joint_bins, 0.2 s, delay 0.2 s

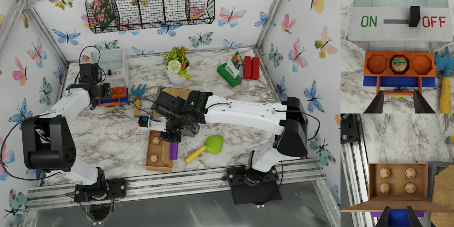R joints 65 91 78 -54 -6 -14, 137 35 181, 7 41 -91, 99 -17 0, 24. L joints -5 90 60 -24 -3 -5, 399 288 137, 60 2 -80, 4 -100 0, 41. Camera -170 22 860, 51 -3 -86, -9 -100 -3

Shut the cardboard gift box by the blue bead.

131 140 137 129 130 130 57 128 128 128 128 128 128 109
